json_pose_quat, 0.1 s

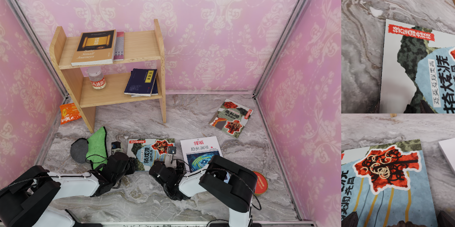R 291 -41 20, 84 10 -54, 1 -99 -17, 84. L 292 136 21, 72 -19 -67, 4 -95 31, 46. Camera -121 -53 877, 63 0 -78, 0 -100 0
{"right": {"position": [0.291, -0.041, 0.020], "rotation": [0.078, -0.877, 0.038, -0.473], "gripper": 0.084}, "left": {"position": [0.292, 0.136, 0.021], "rotation": [0.136, 0.910, 0.081, 0.384], "gripper": 0.046}}

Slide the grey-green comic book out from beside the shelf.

{"right": {"position": [0.261, -0.049, 0.009], "rotation": [0.068, -0.893, 0.051, -0.442]}, "left": {"position": [0.265, 0.117, 0.013], "rotation": [0.173, 0.922, 0.025, 0.346], "gripper": 0.045}}
